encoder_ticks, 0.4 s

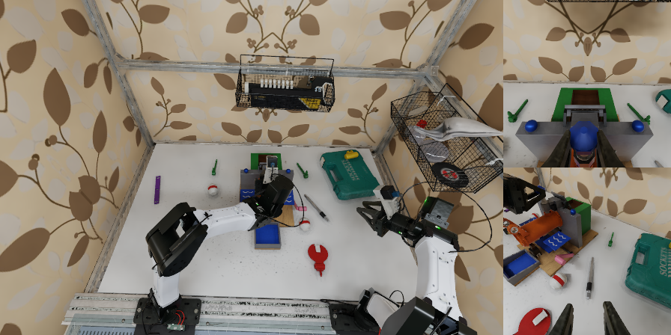R joints -32 60 47 -43 -60 -52, 272 -302 215, 70 59 -41, 65 -76 0, 30. L joints -53 107 71 15 -51 -17, 412 -4 209, 97 3 -23, 3 -100 0, 25. Camera -128 51 879, 64 1 -77, 3 -100 1
1689,2726,2581,1560,1362,1452,30,1451,3261,2851,2220,1463,1858,25

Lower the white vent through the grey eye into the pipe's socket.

1689,2726,2581,1560,1362,1452,29,1450,3257,2852,2223,1462,1862,37
